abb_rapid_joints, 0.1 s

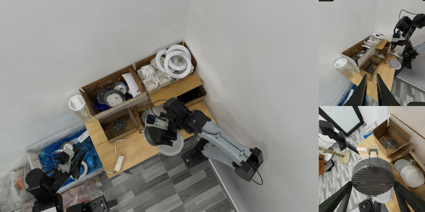R joints 24 52 50 -59 -32 -22, 153 -140 189, 15 65 -74, 84 -48 -26, 89. L joints -8 41 49 -33 50 18, 200 153 308, 48 -83 -27, -86 -50 2, 22. Camera -43 -59 1278, 27 -13 -96, -45 -89 -1
T_ROB_R: MoveAbsJ [24.4,52.5,50.3,-59.1,-32.5,-21.7], vmax, fine, tool0;
T_ROB_R: g_MoveTo 88.9;
T_ROB_L: MoveAbsJ [-7.9,40.6,48.7,-32.9,49.5,18.3], vmax, fine, tool0;
T_ROB_L: g_MoveTo 21.6;

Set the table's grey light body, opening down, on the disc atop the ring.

T_ROB_R: MoveAbsJ [32.9,57.9,52.7,-66.9,-15.8,-21.8], vmax, fine, tool0;
T_ROB_R: g_MoveTo 83.2;
T_ROB_L: MoveAbsJ [-7.6,41.3,50.1,-33.6,49.9,18.7], vmax, fine, tool0;
T_ROB_L: g_MoveTo 22.5;
